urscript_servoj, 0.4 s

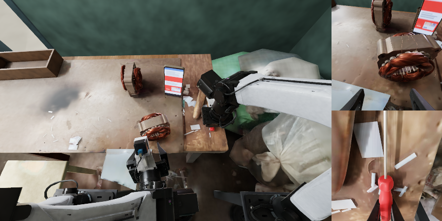R joints 32 109 68 -50 0 31, 273 -138 9, -3 -1 -100, 1 -100 1, 16. L joints -86 100 49 -55 -60 -109, 163 99 77, 86 20 -48, 23 -97 0, 69. Camera 62 21 563, 44 4 -90, 1 -100 -4
servoj([0.5585, 1.9053, 1.1831, -0.8784, -0.0077, 0.5399]) # right
rq_move(212) # right
servoj([-1.4996, 1.7383, 0.8473, -0.9628, -1.0528, -1.8961]) # left
rq_move(69) # left

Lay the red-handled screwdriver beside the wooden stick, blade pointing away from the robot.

servoj([0.5538, 1.9101, 1.1763, -0.8474, 0.0053, 0.5411]) # right
rq_move(255) # right
servoj([-1.5029, 1.7871, 0.8541, -0.9807, -1.1150, -1.9331]) # left
rq_move(72) # left
